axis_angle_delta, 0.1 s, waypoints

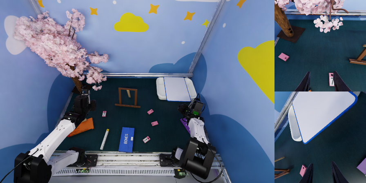R 329 -388 134, 76 8 -65, -42 -70 -58, 30. L 342 269 192, 83 3 -55, 4 -100 0, 40. Camera -135 -51 894, 63 -1 -78, 0 -100 1

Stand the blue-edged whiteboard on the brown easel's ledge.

right position: 4.0 -3.0 -2.0; rotation: 0.84 -0.45 -0.32 32.8; gripper: 3.0
left position: -7.0 8.5 1.5; rotation: -0.07 0.88 0.46 16.2; gripper: 4.1
